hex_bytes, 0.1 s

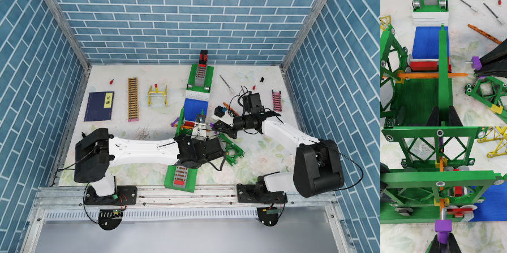R 123 757 424, -80 59 15, 19 1 98, 9. L 50 728 369, 13 62 77, 99 1 -17, 11. Camera 890, 2 87 49, 100 -2 0

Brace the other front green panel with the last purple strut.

8007F580C805805809FFF800800800800800800FFF
